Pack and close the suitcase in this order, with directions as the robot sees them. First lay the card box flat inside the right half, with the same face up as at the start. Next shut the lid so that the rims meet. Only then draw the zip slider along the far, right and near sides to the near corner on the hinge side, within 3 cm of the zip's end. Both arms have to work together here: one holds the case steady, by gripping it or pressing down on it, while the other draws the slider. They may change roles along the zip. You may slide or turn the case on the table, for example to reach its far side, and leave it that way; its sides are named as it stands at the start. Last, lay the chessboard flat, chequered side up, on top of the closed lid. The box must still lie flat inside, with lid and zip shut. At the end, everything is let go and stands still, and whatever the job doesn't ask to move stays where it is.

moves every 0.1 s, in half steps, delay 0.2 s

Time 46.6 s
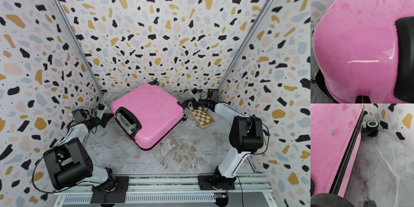C550 R559658389424543549556506583000 L427657358564535569575494434000

R459466392508500507500 L483488553503508502500
R453470394507500508500 L490490550502510501500
R450472395507500508500 L494490550502512501500
R449472396507500508500 L499492550500514500500
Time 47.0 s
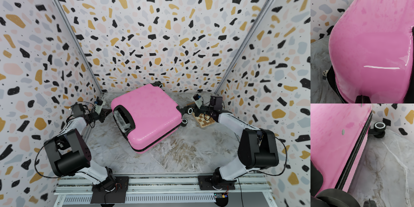C550 R558657374427542554561504579000 L422656367564535568574495433000

R447474397504500509500 L506492550501514498500
R444476398504500509500 L509494547499514497500
R440478400504500509500 L514496548498514496500
R439480402504500509500 L518496548498516496500
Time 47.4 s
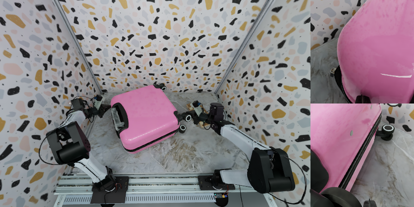C550 R554656360431542558566503575000 L418655375566535566571497430000

R437482405504500509500 L523496548498516496500
R436484407504502509500 L527498546496516495500
R436486412502504508500 L532498544494516494500
R435490413499504509500 L535498543495516493500
